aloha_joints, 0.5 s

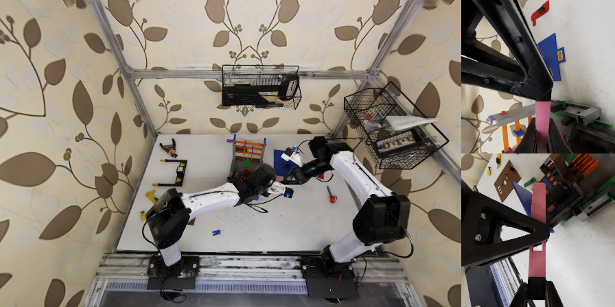R joints 7 93 81 -74 -46 -30, 282 -149 204, -5 72 -70, 60 -54 -59, 15. L joints -58 99 72 -8 -13 69, 307 -98 187, 61 -55 -57, -57 20 -80, 10. Camera -127 70 889, 63 1 -78, 1 -100 -1
[-1.007, 1.736, 1.256, -0.137, -0.221, 1.196, 0.11, 0.130, 1.631, 1.419, -1.300, -0.794, -0.516, 0.16]

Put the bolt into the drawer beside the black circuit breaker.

[-1.007, 1.736, 1.256, -0.133, -0.216, 1.197, 0.25, 0.130, 1.614, 1.407, -1.288, -0.787, -0.502, 0.00]
